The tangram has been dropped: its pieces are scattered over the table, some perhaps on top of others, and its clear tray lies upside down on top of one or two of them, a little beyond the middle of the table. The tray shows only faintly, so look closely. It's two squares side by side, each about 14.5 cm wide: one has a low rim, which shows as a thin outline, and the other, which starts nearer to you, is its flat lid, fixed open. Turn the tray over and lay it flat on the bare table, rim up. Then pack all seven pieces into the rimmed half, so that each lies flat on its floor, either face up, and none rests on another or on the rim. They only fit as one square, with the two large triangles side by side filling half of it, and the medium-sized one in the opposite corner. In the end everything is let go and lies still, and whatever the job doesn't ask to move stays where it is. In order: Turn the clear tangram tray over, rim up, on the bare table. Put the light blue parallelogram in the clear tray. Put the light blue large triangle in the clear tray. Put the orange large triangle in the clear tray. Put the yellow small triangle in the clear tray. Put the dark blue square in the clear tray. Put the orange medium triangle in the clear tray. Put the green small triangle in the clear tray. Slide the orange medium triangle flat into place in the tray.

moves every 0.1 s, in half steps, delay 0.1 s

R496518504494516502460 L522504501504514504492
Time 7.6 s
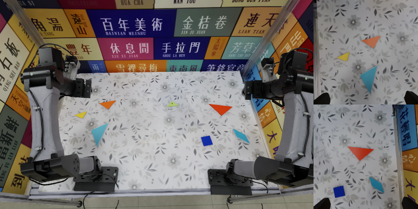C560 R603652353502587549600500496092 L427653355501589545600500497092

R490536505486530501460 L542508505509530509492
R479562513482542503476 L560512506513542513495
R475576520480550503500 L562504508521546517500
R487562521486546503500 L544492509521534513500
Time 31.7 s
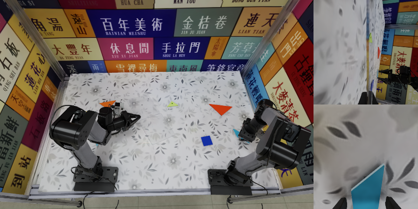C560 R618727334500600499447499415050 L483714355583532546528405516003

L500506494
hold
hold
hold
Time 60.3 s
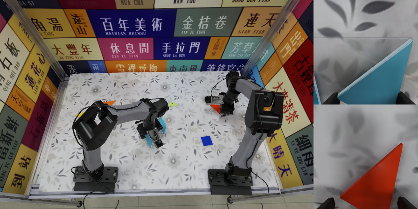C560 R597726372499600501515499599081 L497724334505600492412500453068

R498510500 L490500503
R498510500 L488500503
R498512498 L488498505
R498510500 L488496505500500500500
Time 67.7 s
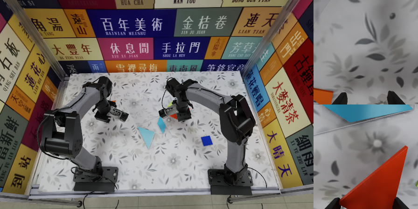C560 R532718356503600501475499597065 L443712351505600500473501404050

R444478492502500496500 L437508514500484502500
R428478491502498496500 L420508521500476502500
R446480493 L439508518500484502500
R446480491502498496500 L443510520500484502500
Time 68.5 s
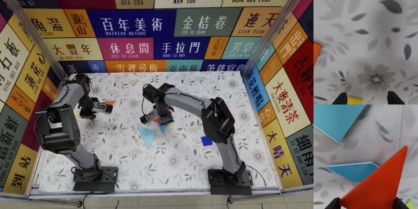C560 R510718350504600503464499593065 L423712356503600500499500400050

R451490489503492492500 L445512520500480502500
R435496490504490494500 L432514526500472502500
R454506491504492494500 L424516525500464504500
R484510493502498494500 L430518524500462504500
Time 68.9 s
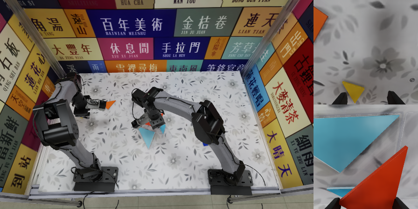C560 R500721346505600503456499590065 L414713359502600501512501401050

R505504508502504496500 L445516518500468504500
R509496517504506498500 L453518517500470504500
R509496517504508498500 L461520516500472502500
R509496517504508498500 L463520516500474502500
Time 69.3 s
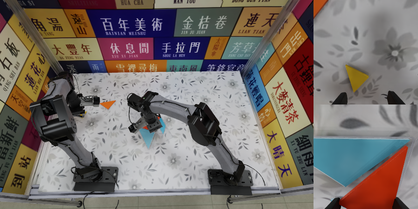C560 R499722344507600503455500589065 L406714361500600500527500404050

R507494518504508498500 L465520516502476502500
R507494518504506498500 L473516514502484502500
R507494518504506498500 L481520513502490502500
R507494516504506500500 L487526511502494502500
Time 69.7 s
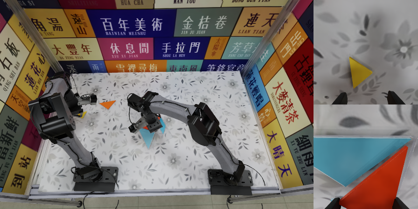C560 R500722345507600504455500590065 L403715362500600499536499407050

R505494514 L489530511
R501494510 L489534511
R498494504 L489536509
R496494502 L492534507
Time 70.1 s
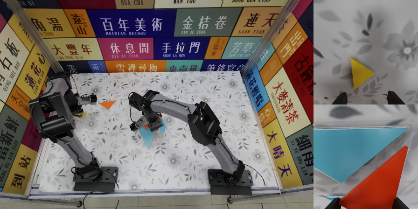C560 R501722347508600504458499591065 L403716362500600500537500407050

R496494500 L492530503
R496494500 L494528504
R496494500 L494526502
R496494500 L494526502
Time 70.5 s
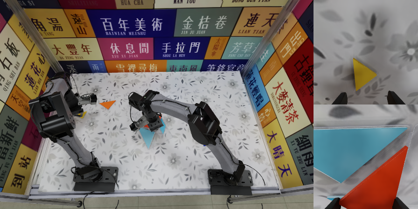C560 R501722347508600504458499591065 L403717363500600500537500407050

R496494500 L494526502
R496494500 L494522502
R496494500 L494514502
R496494500 L496504502
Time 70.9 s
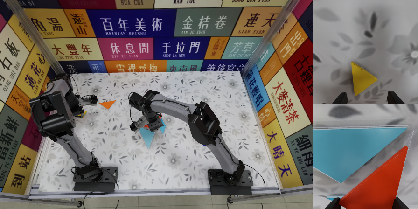C560 R501722347508600504458499591065 L402720363500600499537500407050

R496494502
R496494502
R496496500
hold
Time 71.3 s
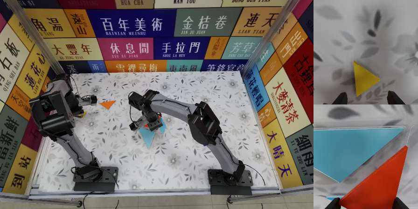C560 R500722347507600505458499591065 L402720363499600500538501407050

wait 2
R502504500500498500500 L500508498
R502508500 L500516498502502498500
R502512500500496498500 L500522500
R502516498500494498500 L500522504
R504518498500494498500 L499518508
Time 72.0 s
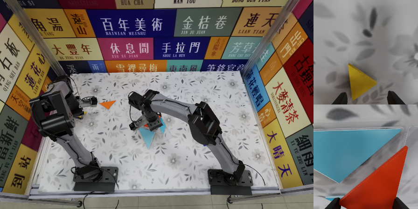C560 R500722347507600505458498591065 L402722362499600500538500408050

R506520498 L499516508
R508522497498496496500 L501512508
R510524495498494496500 L502510506
R510524495498496496500 L502508504
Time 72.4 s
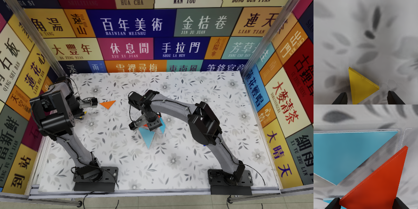C560 R499722348505600506458497591065 L402724362499600501538501408050

R510526495498494494500 L502506504
R508522495498494494500 L502506504
R508520495498496494500 L502504504
R506520494498496494500 L502504504
